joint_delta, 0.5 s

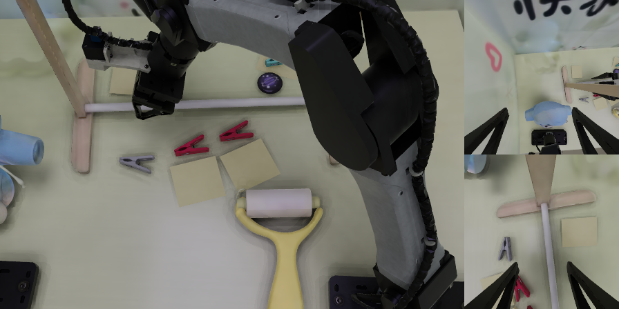R joints 45 122 95 -43 -21 -39, 295 76 73, -4 47 -88, 100 -2 -5, 71. L joints 12 76 99 -84 6 11, 274 351 322, 49 0 -87, -1 -100 -1, 93. Camera -100 -87 703, 43 3 -90, 5 -100 -1

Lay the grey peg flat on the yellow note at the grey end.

R603405368575568603487
